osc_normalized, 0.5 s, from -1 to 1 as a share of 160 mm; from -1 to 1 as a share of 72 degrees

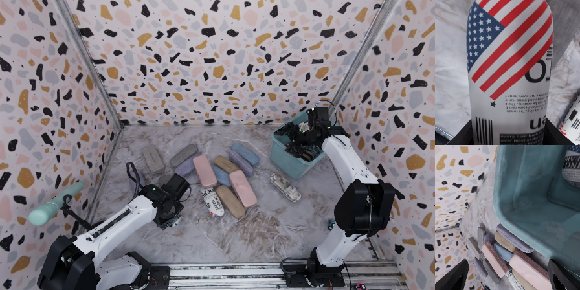R 448 -234 214, 53 43 -73, -46 -58 -67, 88. L 189 216 87, 22 7 -97, 75 -65 12, 62. Camera -130 58 878, 64 -3 -77, -2 -100 2

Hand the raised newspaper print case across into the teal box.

[-0.224, 0.685, -0.144, 0.362, -0.128, 0.190, -0.86, 0.445, -0.441, 0.268, -0.348, -0.166, -0.145, 0.55]
